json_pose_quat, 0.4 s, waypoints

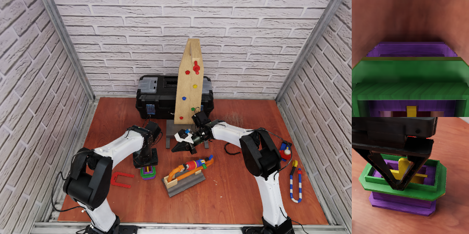R 330 64 93, -34 88 -34, 93 37 3, 0. L 270 187 56, 0 1 -100, 20 -98 -1, 48. Camera -116 65 887, 63 -1 -78, 1 -100 1
{"right": {"position": [0.330, 0.064, 0.093], "rotation": [0.470, -0.450, -0.682, -0.332], "gripper": 0.000}, "left": {"position": [0.270, 0.187, 0.056], "rotation": [0.004, -0.995, -0.099, -0.001], "gripper": 0.048}}

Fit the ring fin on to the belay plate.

{"right": {"rotation": [0.471, -0.453, -0.681, -0.331]}, "left": {"position": [0.271, 0.187, 0.045], "rotation": [0.003, -0.995, -0.101, -0.001], "gripper": 0.042}}
